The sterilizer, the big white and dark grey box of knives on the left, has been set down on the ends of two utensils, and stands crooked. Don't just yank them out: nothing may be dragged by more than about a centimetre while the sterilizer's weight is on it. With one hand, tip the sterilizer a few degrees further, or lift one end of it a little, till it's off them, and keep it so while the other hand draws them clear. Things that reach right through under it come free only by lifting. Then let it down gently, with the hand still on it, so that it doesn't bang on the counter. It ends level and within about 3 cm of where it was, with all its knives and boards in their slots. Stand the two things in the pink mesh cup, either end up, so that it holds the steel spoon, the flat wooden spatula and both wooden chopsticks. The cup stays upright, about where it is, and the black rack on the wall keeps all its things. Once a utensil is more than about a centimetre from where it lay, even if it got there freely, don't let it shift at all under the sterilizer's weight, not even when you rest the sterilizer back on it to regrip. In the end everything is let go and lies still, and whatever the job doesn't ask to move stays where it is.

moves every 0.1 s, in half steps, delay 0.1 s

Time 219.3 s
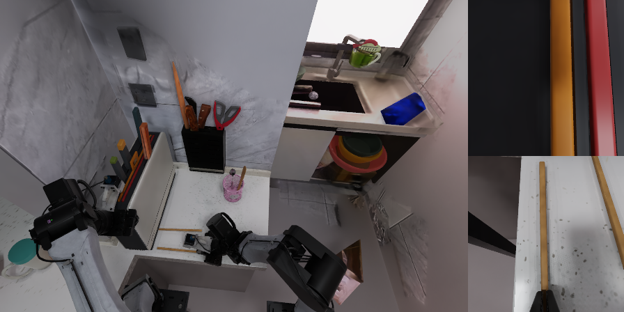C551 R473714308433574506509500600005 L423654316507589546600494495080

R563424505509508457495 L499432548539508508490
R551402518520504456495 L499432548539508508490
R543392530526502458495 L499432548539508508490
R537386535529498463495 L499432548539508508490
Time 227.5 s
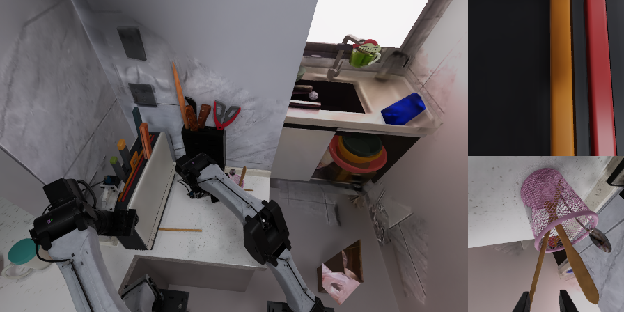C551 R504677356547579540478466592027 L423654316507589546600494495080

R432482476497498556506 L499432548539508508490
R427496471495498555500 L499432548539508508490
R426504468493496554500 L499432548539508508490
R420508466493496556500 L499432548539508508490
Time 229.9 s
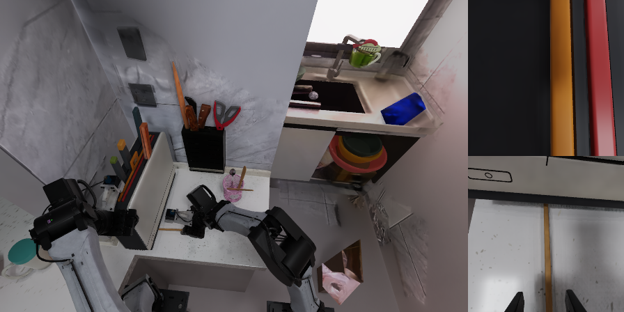C551 R457709328436576504503497600037 L423654316507589546600494495080

R470516497501498517500 L499432548539508508490
R474512496501498515500 L499432548539508508490
R478510495500498513500 L499432548539508508490
R482510492498496512500 L499432548539508508490
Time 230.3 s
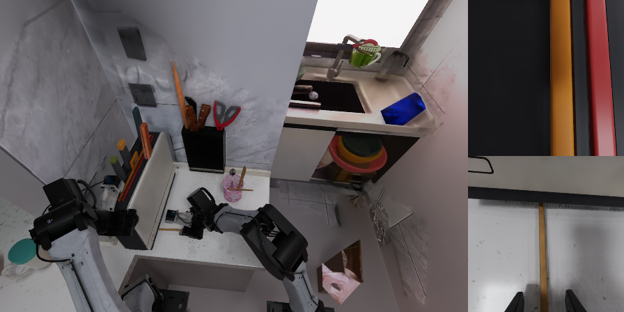C551 R454713329433574504504498600037 L423654316507589546600494495080

R483510488499496510500 L499432548539508508490
R483510488499496510500 L499432548539508508490
R485516487498498508500 L499432548539508508490
R488518486498498506500 L499432548539508508490
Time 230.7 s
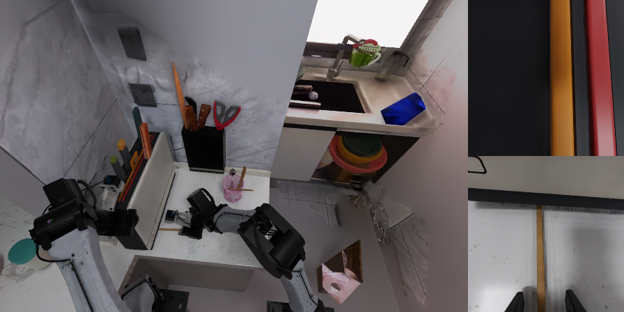C551 R453714330431573505504497600037 L423654316507589546600494495080

R492518485 L499432548539508508490
R495518484 L499432548539508508490
R497518482 L499432548539508508490
R497520482 L499432548539508508490
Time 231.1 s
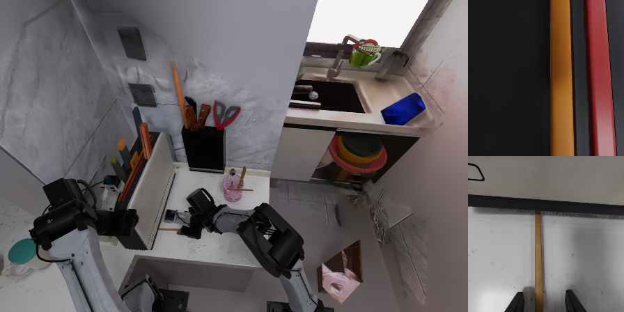C551 R452714330430571505504497600037 L423654316507589546600494495080

R497520482 L499432548539508508490
R499518483 L499432548539508508490
R503518484495498496500 L499432548539508508490
R507520485495498496500 L499432548539508508490
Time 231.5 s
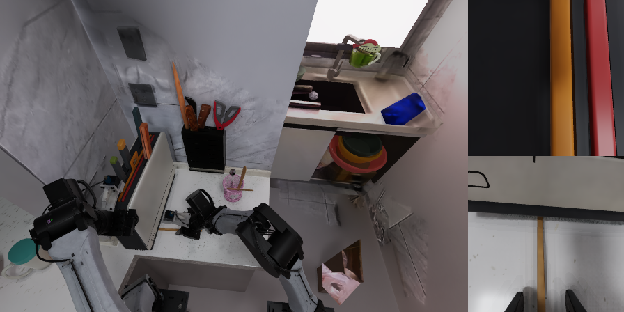C551 R451714329428569505503496600037 L423654316507589546600494495080

R508518488494500494500 L499432548539508508490
R510520488494500494500 L499432548539508508490
R510518488495500494500 L499432548539508508490
R510518488495500494500 L499432548539508508490
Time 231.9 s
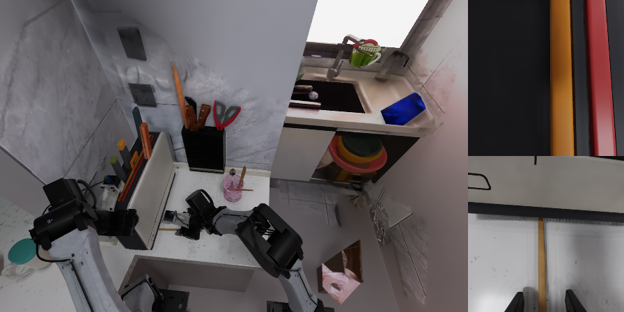C551 R450714329428569505503497600037 L423654316507589546600494495080

R514518488495500494488 L499432548539508508490
R518518489494500492488 L499432548539508508490
R518518491496500492468 L499432548539508508490
R518518497499502491474 L499432548539508508490
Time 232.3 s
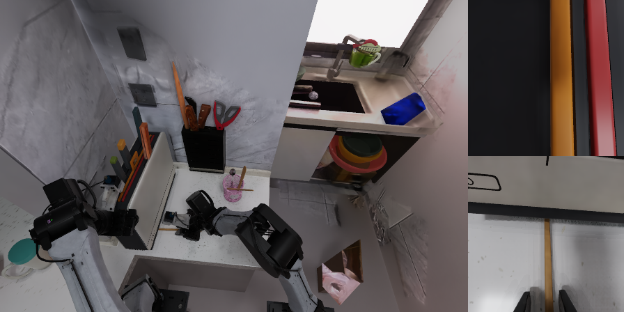C551 R450714327427568502502499600008 L423654316507589546600494495080

R519516500499502491492 L499432548539508508490
R518518502499502491495 L499432548539508508490
R518518502499502491495 L499432548539508508490
R518516502499502491495 L499432548539508508490
R527504508502502488495 L499432548539508508490
R534492513504504487495 L499432548539508508490
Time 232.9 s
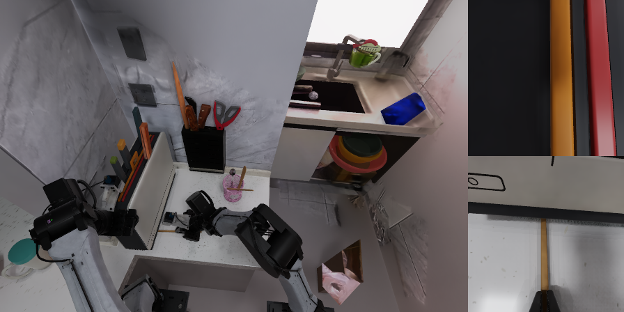C551 R450714327427568502501499600006 L423654316507589546600494495080

R548490513504504487495 L499432548539508508490
R560488510504504489495 L499432548539508508490
R572490510503504490495 L499432548539508508490
R572488510502504492495 L499432548539508508490
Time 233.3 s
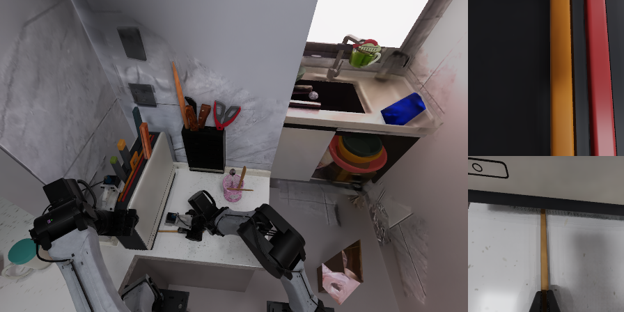C551 R455714327428569502501498600006 L423654316507589546600494495080

R568488509502504492495 L499432548539508508490
R565488508504502493495 L499432548539508508490
R565488508504502493495 L499432548539508508490
R565488508504502495495 L499432548539508508490
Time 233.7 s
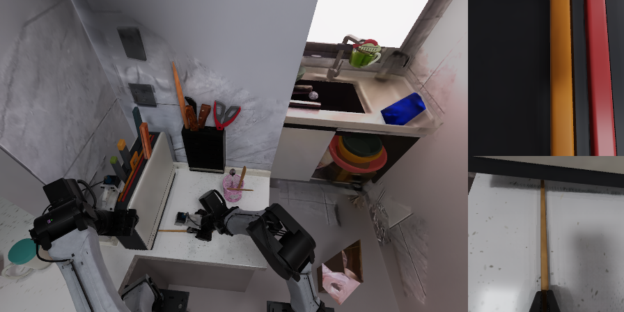C551 R462714328429570502501498600006 L423654316507589546600494495080

R565488508502502494495 L499432548539508508490
R565488506502502494495 L499432548539508508490
R559486492495502490495 L499432548539508508490
R556484476488500484495 L499432548539508508490
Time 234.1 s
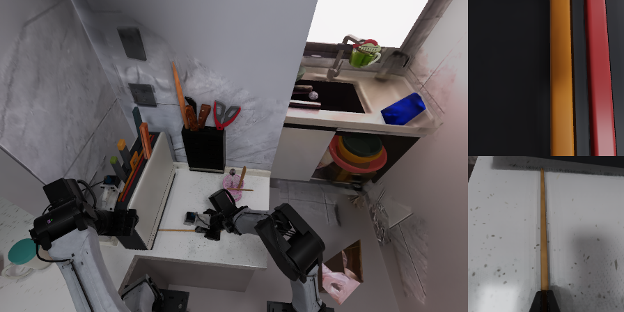C551 R471714328429571503502498600006 L423654316507589546600494495080

R561462479495502471495 L499432548539508508490
R571442489503502459495 L499432548539508508490
R563414505514500454495 L499434548539508508490
R551398518525496455495 L500434546539508508490
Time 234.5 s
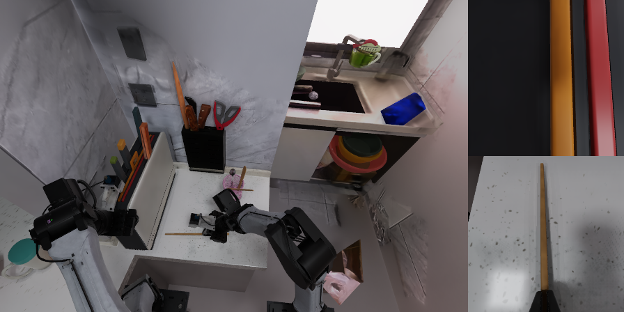C551 R478712324439579500502502600006 L423654316507589546600494495080

R536414518521496467495 L500434546539508508490
R532408519525492468495 L498436546539508508490
R535400524527492467495 L498436546541508509490
R537384535534490465495 L499438544541510509490
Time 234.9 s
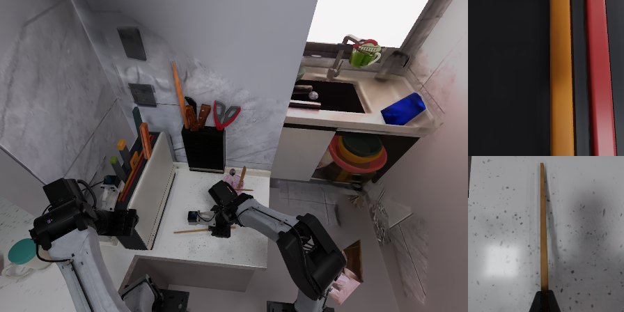C551 R484704326458590504499495600006 L423654316507589546600494495080

R540374540536490465495 L501438544541510509490
R548376540537490463495 L501440544541510509490
R553380538535490461495 L499442542541510509490
R557382537536490459495 L499442542541510509490
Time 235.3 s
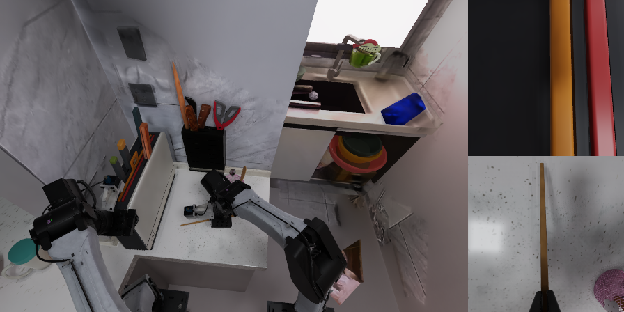C551 R489691332475596515492482598006 L423654316507589546600494495080

R558382535534490458495 L500444540541510509490
R557384537534492458495 L502444540541508509490
R559386538533492456495 L502446540541508509490
R557394537531492455495 L501448538541508509490
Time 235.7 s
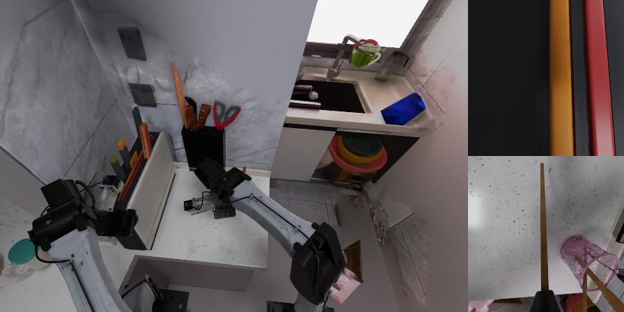C551 R495676338493595529483470594006 L423654316507588547600494495080

R557398537530494453495 L501450538541508509490
R555398538530494453495 L501454538541510509490
R552396540532494453495 L499458537539510510490
R550400541532494458495 L499460537537510510490
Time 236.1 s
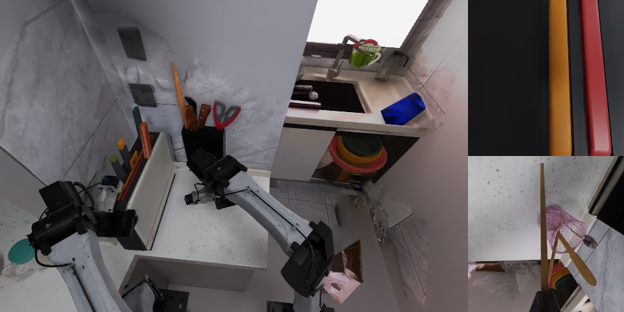C551 R501664345512590541473463589006 L423653315507587549600495495080

R547408538531494462495 L499460537535510509490
R540420534527494469495 L499460537535510509490
R534432532525496474495 L497462537535510509490
R528438530523496480495 L497462535535510509490
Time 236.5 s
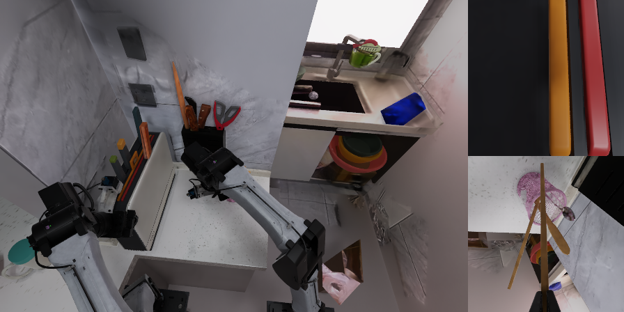C551 R505655351526581552463459583006 L423653315507586550600495495080

R523444528524496484495 L499462535535510509490
R519444527523496488495 L499462535535510509490
R516448522519498491495 L499460537535508509490
R517458518516500495495 L499462537535508509490
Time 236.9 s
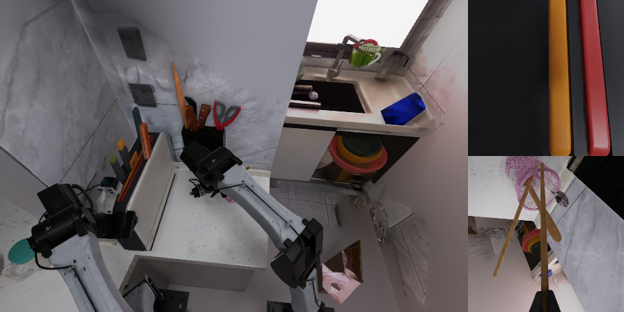C551 R508652354533575557457458580006 L423653315507586550600495494080

R519464514514500494495 L499462537535508509490
R521470513512500495495 L499462537535510509490
R526474510510502495495 L499462537535510509490
R524474510509502497495 L497460537535510509490
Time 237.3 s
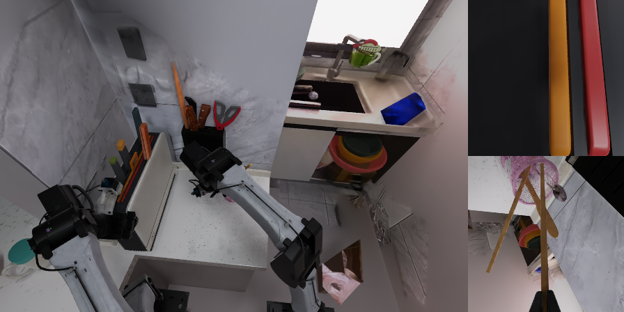C551 R509652355535573559455458579006 L423653315507586551600495495080

R518466508511502499495 L499460537535510509490
R517464507510502501495 L498460539535510509490
R517464507510502501495 L498460539535508509490
R517464507510502501495 L498460539534510511490
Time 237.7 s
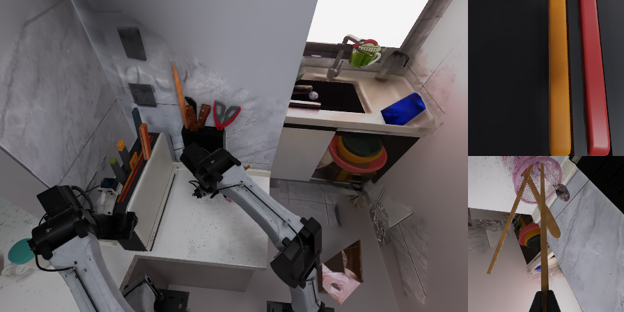C551 R509653355536572559454459579006 L423654315507586551600495495080

R517464507510502501495 L498460539535510509490
R515466507510502503495 L498460539535510509490
R511468504509500505495 L498460539534510511490
R506470502509500505495 L498460539534510511490
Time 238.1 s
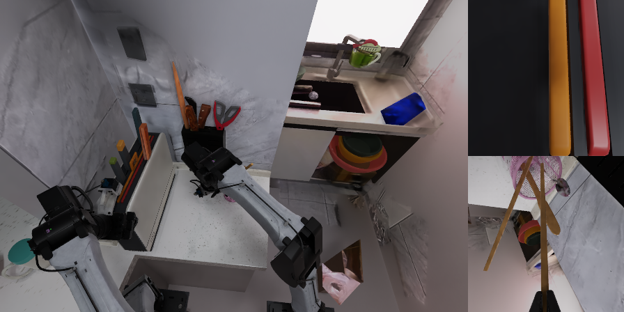C551 R511652356538571559453459579006 L423654314507586551600495495080

R503474499507500504495 L498460539535510509490
R501484498 L498458539535510509490
R498496499 L498460539534510511490
R499504497 L498458539534510511490
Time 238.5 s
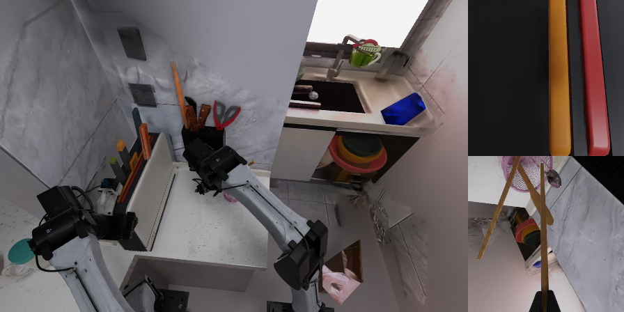C551 R511648356536570562454455577006 L423654314507586551600495495080

R499504497 L498458539534510511490
R499504497 L498460539535510509490
R499504497 L498458539535510509490
R501504498 L498458539534510511490
L498458539534510511490
R500504500 L498458539534510511490
L498458539534510511490
L498458539535510509490
L498458539534510511490
L498458539534510511490
L498458539534510511490
L498458539534510511490
R503506503501504496495 L499460537534510511490
R508508507503506490495 L497464537534510511490
R498536514498506487495 L497466535534510511490
R486564523492502485495 L495468534534510511490
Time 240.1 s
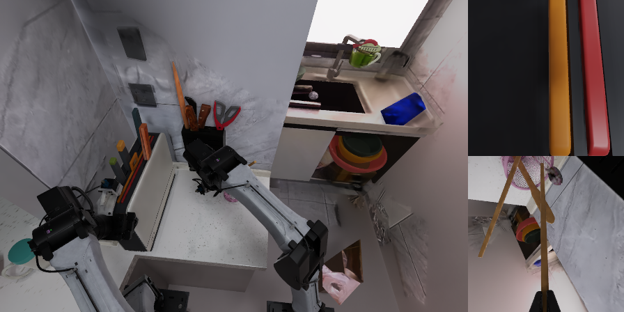C551 R512648356538569562455456577006 L423654314507586551600495495080

R480570523490500486495 L495466534532510510490
R483580522488500486495 L495468534532510510490
R488584519488500486495 L495470534532510510490
R493568515489500488495 L495470534532510510490
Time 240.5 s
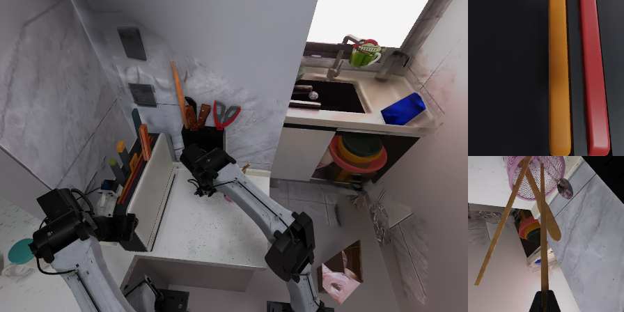C551 R510657359543569558453462580006 L423654314507585552600495495080

R494572513487500488495 L494470532532510512490
R494572513487500488495 L494472532530510512490
R494574513487500488495 L494474532530510512490
R496572511487500488495 L493476529530510512490
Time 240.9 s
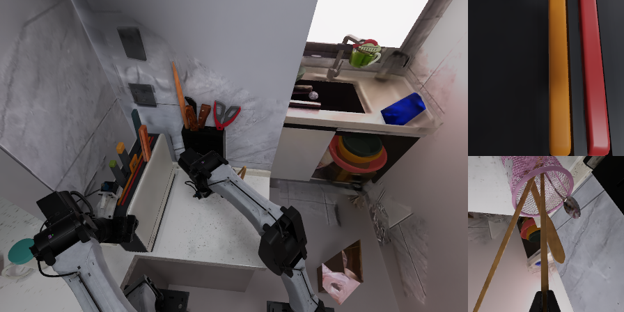C551 R508666361546570555451468581006 L423655313507585553600495495080

R499562510488500490495 L493478529530510512490
R501552509490500493495 L491478529528510511490
R503540505492500493523 L491478529527510513490
R503532503492500493523 L491480529527510513490
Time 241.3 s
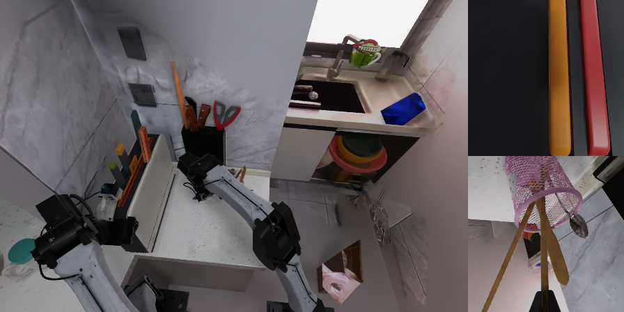C551 R508671362548570553451471582008 L423656313507584553600495495080

R504528501492500493520 L491480529527510513490
R504526501494500494500 L491482529525510512490
R509516486490504493500 L489482528525510512490
R515506471487508489500 L489482528525510512490
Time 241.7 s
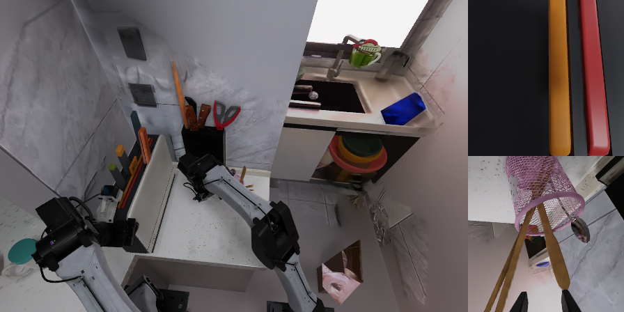C551 R508672362548570552451472583031 L423657312507584554600495495080

R492484466496506499526 L489484528525510512490
R467462464505506510526 L489484528523510514490
R463466470509502511513 L489482528523510514490
R458462468508498513507 L489484528523510514490
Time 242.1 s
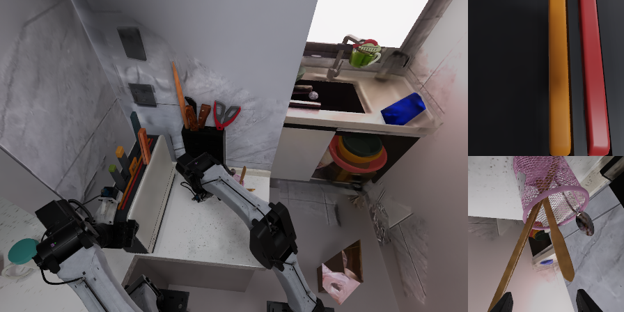C551 R506669359549570551453471584056 L423657312507583555600495495080

R464468468505496510507 L489484528523510514490
R468460469507496511500 L489486528523510514490
R476466478505496510500 L487486527523510514490
R491476482504498508500 L487488527521510513490
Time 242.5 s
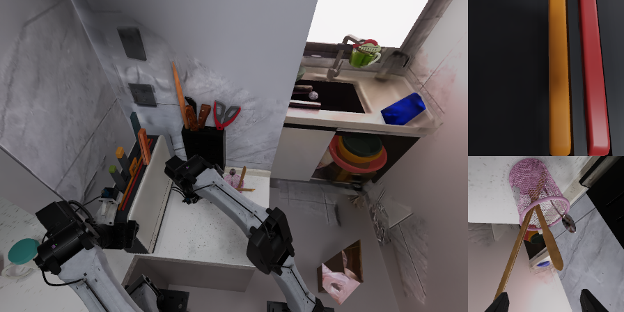C551 R500665356545570555452466581063 L423658311507583555600495495080

R501480490502500507500 L488490525519510512490
R503480490503502505500 L489494522515508511490
R503482490 L490500518513508511490
R502484492 L491506514510508507490
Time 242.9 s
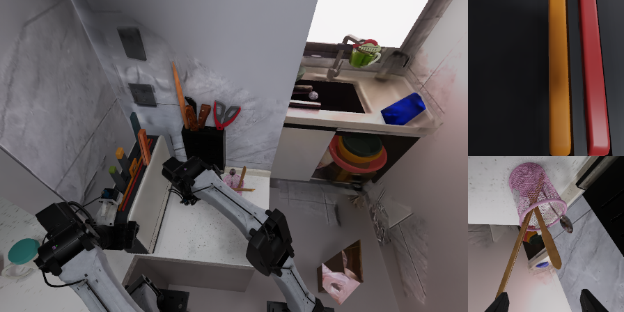C551 R499665355544570556452465581063 L423658311507583556600495495080

R502484492 L493512510506508506490
R500486494 L493514508505506506490
R499492496 L494518506503506505490
L497522503499506502490
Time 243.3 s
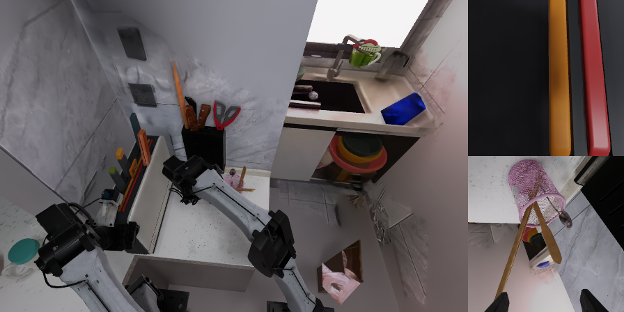C551 R500662354543570556454464581063 L423659311507583556600495495080

R496504499 L497526501497506501490
R496504501 L499528497496506501490
R497502501 L498526499496504501490
L497522501
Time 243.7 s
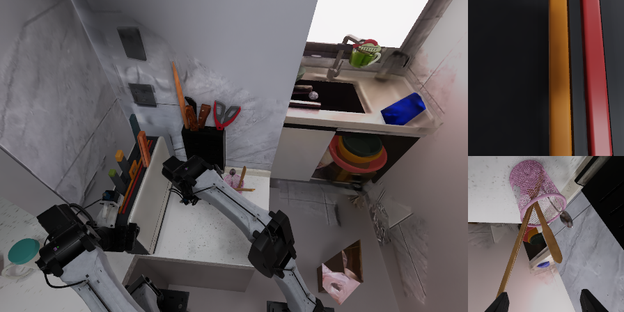C551 R499662354543570556454464581063 L423660310507584554600495495080

L499518504
R497504501 L497518503
R499504502 L497518503
R499504502 L497518503
R499504502 L497518503
R499504502 L497518503
R499504502 L497516503
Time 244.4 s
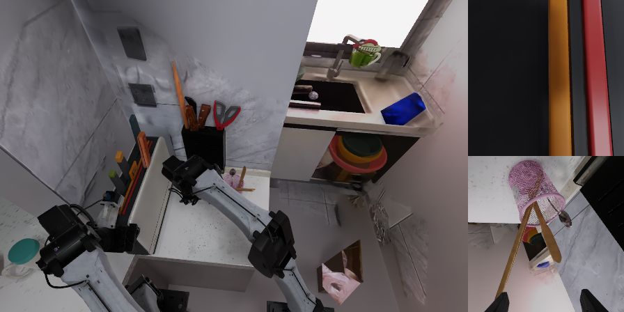C551 R499662354543570557454463581063 L423660310506584554600495495080

R500506500 L497516503
R500506500 L497516503
R500506500 L497516503
R500506500 L497516503
R500506500 L497516503
R500506500 L497516503
R500506500 L497516503
R500506500 L497516503
R500506500 L497516503
R500504500 L497516503
R500506500 L497516503
R500504500 L497516503
L497516503
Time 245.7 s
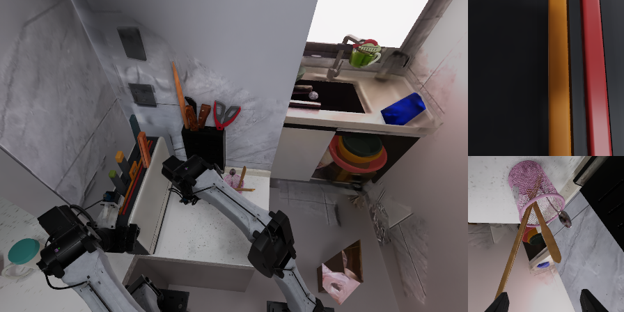C551 R499662354543570557454463581063 L424660310506584555600496495080

L497516503
L497516503
L497516503
L499520497495502496490
L502522494492500493490
L504522495492500493490
L507524490490500491490
L509526484487498489490
L509528484487498489490
L514530481485498487490
L516532476482496484490
L516532476482496484490
L518532476482496484490
L518532476482496484490
L518532476482496484490
L518532476482496484490
L518532476482496484490
L518532476482496484490
L518532476482496484490
L527538462475494479490
L538544447468492475490
L537544449468492475516
L537544449468492475516
L537544449468492475515
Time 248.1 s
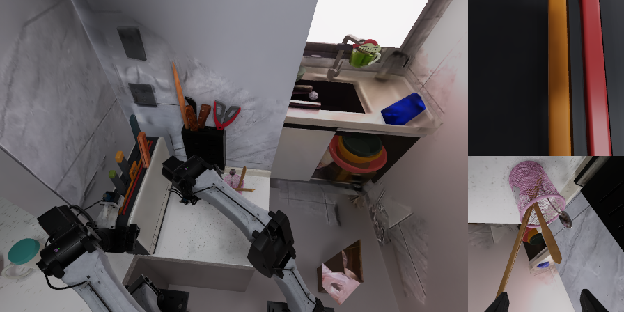C551 R499662354543570556454464581063 L423659310505582556600497495087

L543552438461492471500
L546560435456490467500
L546560433456492467500
L547542439465496472500
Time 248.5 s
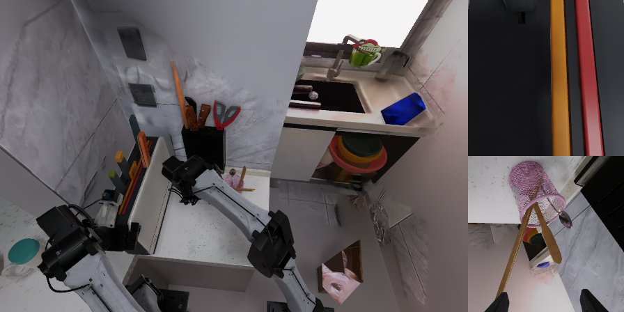C551 R499662354543570556454464581063 L423659311504581558600499495094

L545518449476502478500
L542490459488506486500
L541468463495508490500
L540448467500510494500
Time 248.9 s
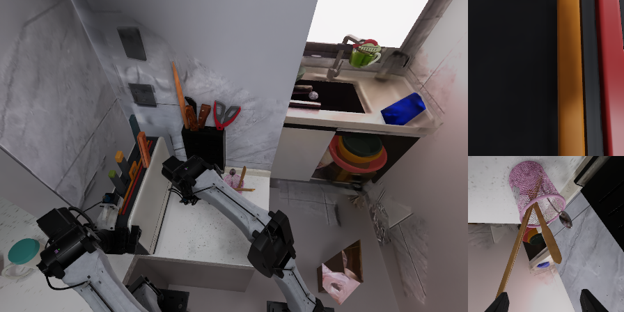C551 R499662354543570556454464581063 L422660309505584554600497496094

L544438468504512493500
L546436468506512494500
L543436470508512496500
L529438474506506500500
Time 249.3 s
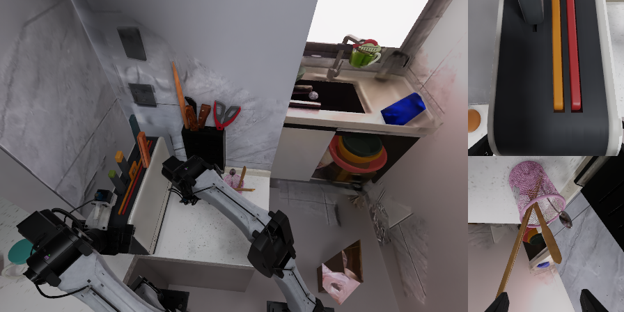C551 R499662354543570556454464581063 L422649307500580560600505494094

L514438477506498502500
L516462482
L526484485499502489500
L540508485495506482500
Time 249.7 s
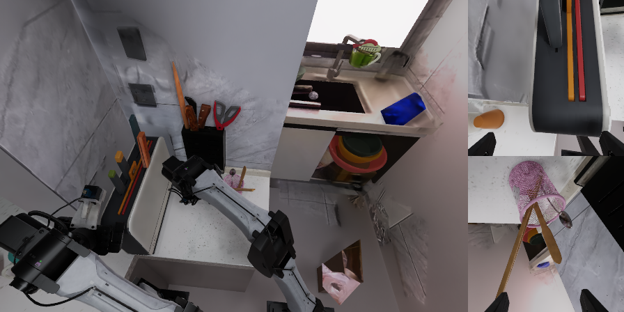C551 R499662354543570556454464581063 L418639306490575565599515498095

L544510487494504479500
L544510487494504479500
L544510487494504479500
L545510485494502479500
